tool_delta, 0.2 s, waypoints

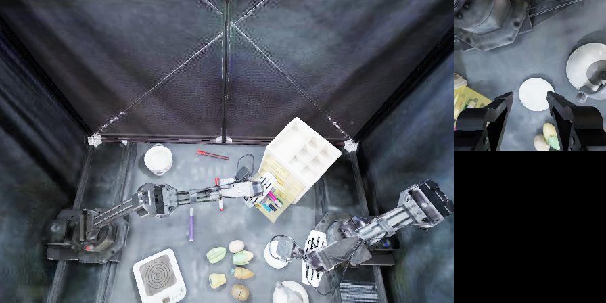R 289 941 84, 10 99 11, -28 13 -95, 42. L 201 1077 343, 46 85 24, -62 51 -60, 24. Camera 1134, 2 90 44, 100 -3 0

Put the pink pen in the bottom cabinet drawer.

R500500500500500500501 L497500502500499500501
